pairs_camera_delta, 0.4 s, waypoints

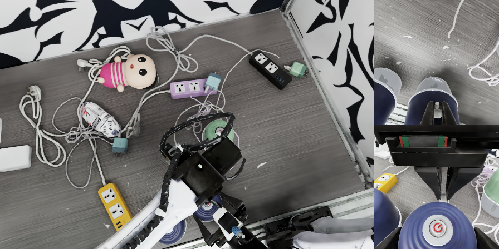R 55 212 640, -67 -59 45, 72 -67 21, 81. L 18 159 645, -2 29 96, 74 -64 21, 10. Camera 772, 1 -31 -95

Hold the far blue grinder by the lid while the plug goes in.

R: position x=+0 y=+0 z=+0 rotation rx=-0.5 ry=+0.6 rz=+0.3 grip=-40 | L: position x=+0 y=+9 z=+0 rotation rx=-1.6 ry=+0.3 rz=+0.2 grip=-10
